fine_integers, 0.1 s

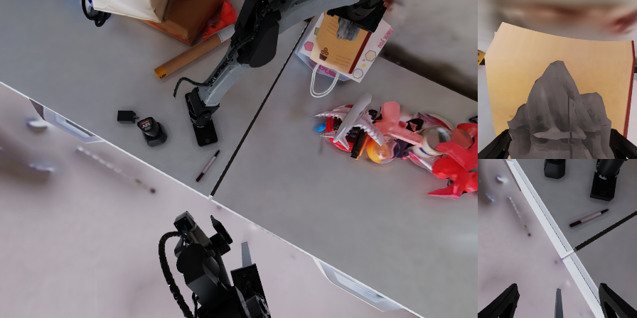R -72 -38 179, -17 62 -77, 97 26 0, 81. L 501 411 209, 34 38 -86, 74 -67 0, 92. Camera 47 3 812, 5 16 -99, 96 -28 0
-7176,-3843,17858,-15440,-20057,-5591,8073,50121,41080,20896,-25930,-11564,-7121,9209

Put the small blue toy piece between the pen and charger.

-7175,-3846,17862,-15434,-20060,-5594,8164,49500,40346,22551,-26042,-11518,-7269,9320
